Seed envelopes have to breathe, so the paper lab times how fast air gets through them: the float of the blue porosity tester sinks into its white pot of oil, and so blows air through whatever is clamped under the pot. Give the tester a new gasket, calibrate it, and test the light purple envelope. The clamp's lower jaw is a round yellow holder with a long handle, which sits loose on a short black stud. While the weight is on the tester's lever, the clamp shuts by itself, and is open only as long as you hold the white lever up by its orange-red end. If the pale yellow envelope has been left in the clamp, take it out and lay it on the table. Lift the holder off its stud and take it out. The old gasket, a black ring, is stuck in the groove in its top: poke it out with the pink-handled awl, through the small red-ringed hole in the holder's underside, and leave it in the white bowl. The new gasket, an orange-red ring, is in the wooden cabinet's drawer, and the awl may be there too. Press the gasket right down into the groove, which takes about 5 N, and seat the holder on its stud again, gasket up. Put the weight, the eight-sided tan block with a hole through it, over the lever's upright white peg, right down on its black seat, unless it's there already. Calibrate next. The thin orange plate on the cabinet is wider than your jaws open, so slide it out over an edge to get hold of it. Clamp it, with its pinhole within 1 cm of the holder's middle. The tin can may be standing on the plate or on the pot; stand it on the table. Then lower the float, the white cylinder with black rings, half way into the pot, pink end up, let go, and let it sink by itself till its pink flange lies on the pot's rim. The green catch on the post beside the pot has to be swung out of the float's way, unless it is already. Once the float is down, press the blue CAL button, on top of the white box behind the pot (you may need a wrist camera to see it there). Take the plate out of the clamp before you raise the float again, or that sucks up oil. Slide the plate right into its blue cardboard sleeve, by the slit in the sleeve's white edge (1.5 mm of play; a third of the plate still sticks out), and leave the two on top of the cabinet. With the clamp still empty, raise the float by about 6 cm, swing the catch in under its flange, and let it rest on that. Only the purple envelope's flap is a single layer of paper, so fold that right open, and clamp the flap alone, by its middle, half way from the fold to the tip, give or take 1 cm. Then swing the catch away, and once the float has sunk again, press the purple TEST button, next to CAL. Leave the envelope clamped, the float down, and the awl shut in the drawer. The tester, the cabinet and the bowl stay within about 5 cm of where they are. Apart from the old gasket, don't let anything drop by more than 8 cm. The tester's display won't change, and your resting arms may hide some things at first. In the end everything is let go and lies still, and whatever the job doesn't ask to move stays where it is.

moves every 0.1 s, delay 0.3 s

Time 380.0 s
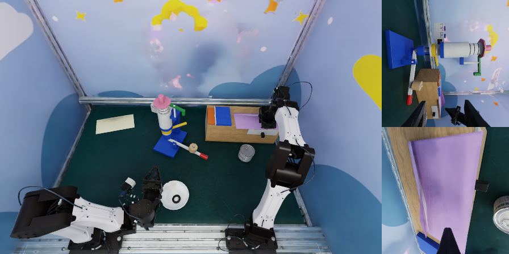C551 R593673402500588547494547412000 L473669335507500600502400499048

R501511508
R500508509501499499500
R500506511
R500502513502500500500
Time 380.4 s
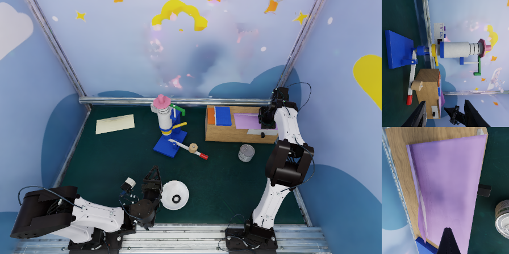C551 R594675404502588548494548412000 L473669335507500600502400499048

R501498513503500500500
R500497509503500500500
R499498505
R499499503
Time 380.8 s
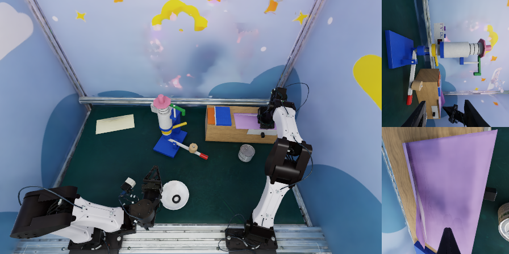C551 R594677406502588547494547412000 L473669335507500600502400499048

R499499503
R499499503
R499499503
R499499503
R499500503
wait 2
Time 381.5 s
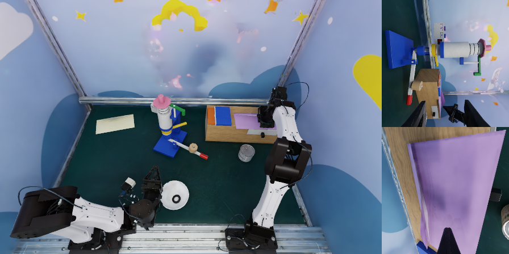C551 R594677407502588548494548412000 L473669335507500600502400499048

R499502499
R499502498
R499501498
hold
